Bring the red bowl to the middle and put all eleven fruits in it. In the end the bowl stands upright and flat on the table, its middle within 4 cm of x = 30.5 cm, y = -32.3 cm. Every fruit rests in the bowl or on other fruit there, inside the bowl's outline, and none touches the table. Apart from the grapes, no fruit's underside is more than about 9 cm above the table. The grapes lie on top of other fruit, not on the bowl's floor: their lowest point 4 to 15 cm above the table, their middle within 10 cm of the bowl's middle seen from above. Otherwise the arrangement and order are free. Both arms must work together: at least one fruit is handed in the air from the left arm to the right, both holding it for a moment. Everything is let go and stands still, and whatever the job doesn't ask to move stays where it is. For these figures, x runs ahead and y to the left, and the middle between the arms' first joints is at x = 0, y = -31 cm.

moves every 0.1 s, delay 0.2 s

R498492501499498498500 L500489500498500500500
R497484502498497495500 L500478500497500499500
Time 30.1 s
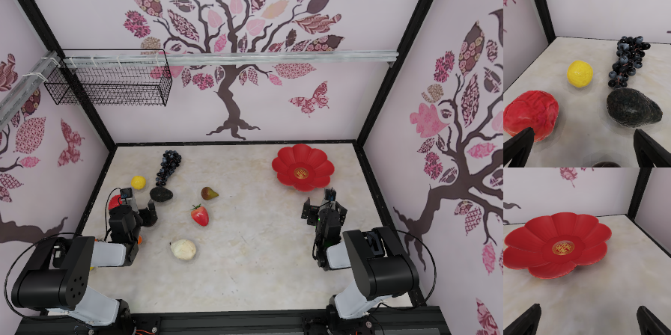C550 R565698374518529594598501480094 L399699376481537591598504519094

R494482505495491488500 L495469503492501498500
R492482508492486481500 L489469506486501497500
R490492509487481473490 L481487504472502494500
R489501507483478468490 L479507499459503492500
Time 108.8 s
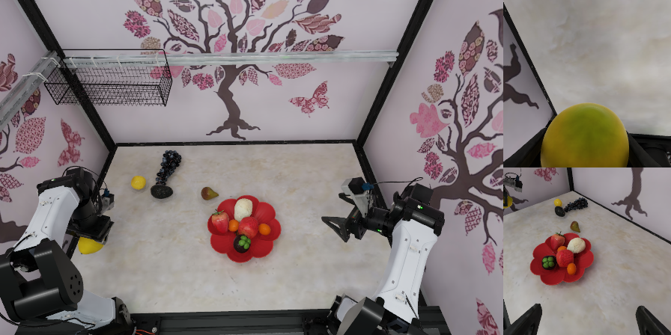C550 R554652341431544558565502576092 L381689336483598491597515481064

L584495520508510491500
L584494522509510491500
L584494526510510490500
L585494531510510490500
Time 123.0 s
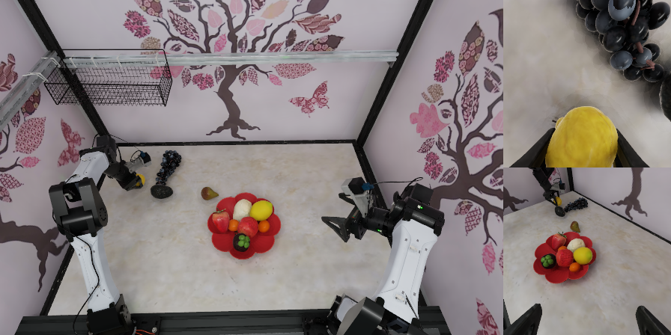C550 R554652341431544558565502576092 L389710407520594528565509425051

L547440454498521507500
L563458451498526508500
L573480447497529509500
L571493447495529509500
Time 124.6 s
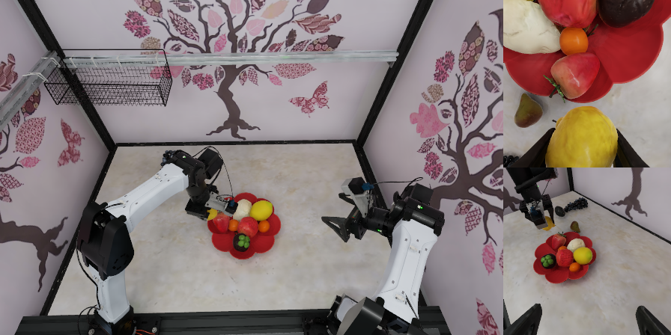C550 R554652341431544558565502576092 L469689355507600503467505406051

L508541482496509509500
L497545493497505506500
L493540500499503503500
L496532503501503501500
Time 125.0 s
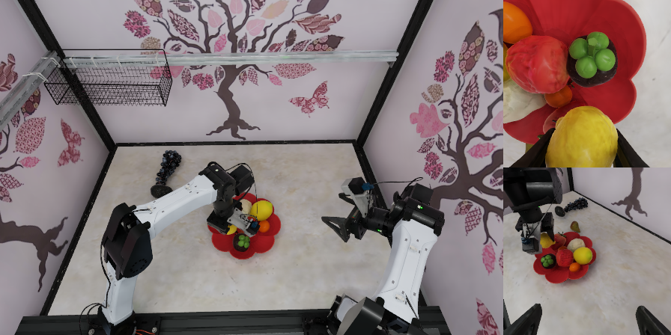C550 R554652341431544558565502576092 L481696346499600498451498413051

L498518504502503500500
L498510504
L497505502
L495505500
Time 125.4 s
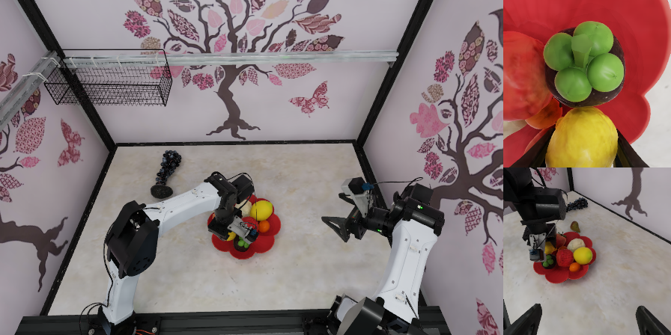C550 R554652341431544558565502576092 L481705346498600498450497413051

L494505499
L494505498
L494503498
L496501499
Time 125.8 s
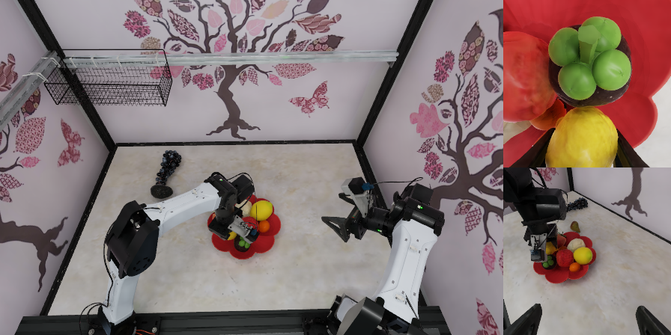C550 R554652341431544558565502576092 L481706346498600499449498414051

L498499500
L498499501
L499498501
L499498501
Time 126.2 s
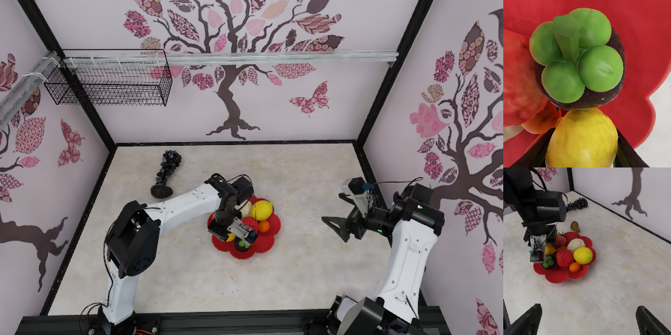C550 R554652341431544558565502576092 L480707346497600498448497415051

L499498501
hold
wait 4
L500498500500500500514
L500498500500500500512
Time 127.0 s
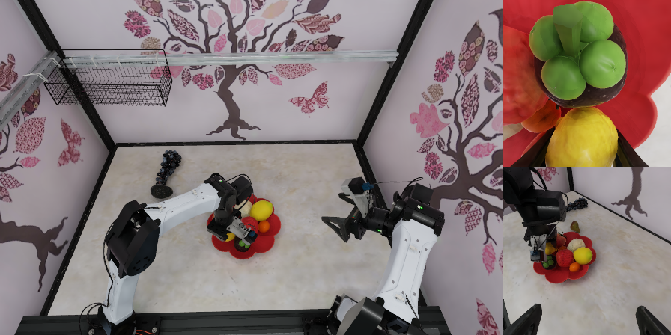C550 R554652341431544558565502576092 L480707346497600498448497414051

L500498500500500500507
hold
hold
hold
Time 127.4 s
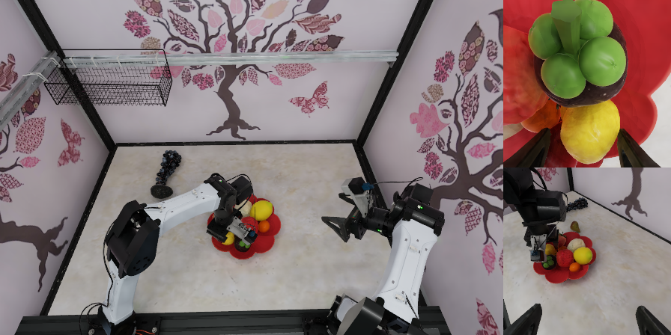C550 R554652341431544558565502576092 L480707346497600498448497414063

L501488500
L501477500500499499500
L501458503501497498500
L499445504501496498500
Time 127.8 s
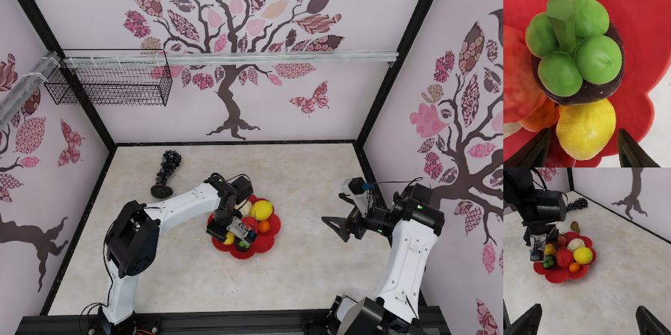C550 R554652341431544558565502576092 L480706346496600498448496414063

L487453520502486497500
L475469535503476496500
L463490550502467495507
L462502559503463494507
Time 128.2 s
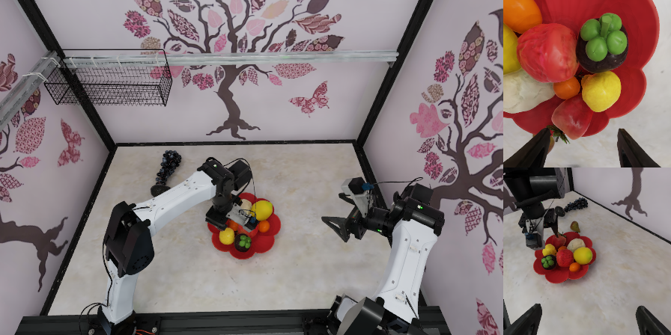C550 R554652341431544558565502576092 L480691352500600502454502411063

L468508565504462493509
L473514569505462492505
L479519565505465492500
L482520559505466492500
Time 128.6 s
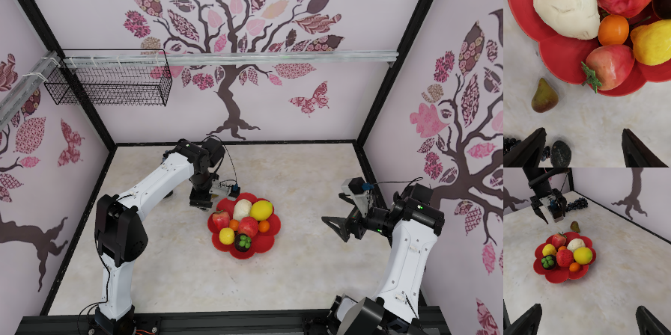C550 R554652341431544558565502576092 L464688370503600507490507401073

L492523541505472493500
L500527527504476493500
L506523515503485495500
L507518509502491496500
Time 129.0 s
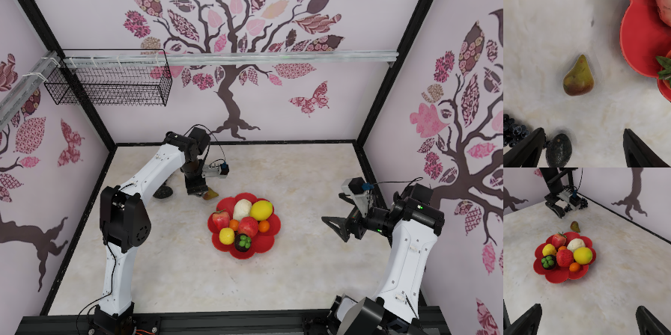C550 R554652341431544558565502576092 L456693386506599513523512403074

L507510509502495497500
L506509507502496498500
L506508506501497498500
L505508505
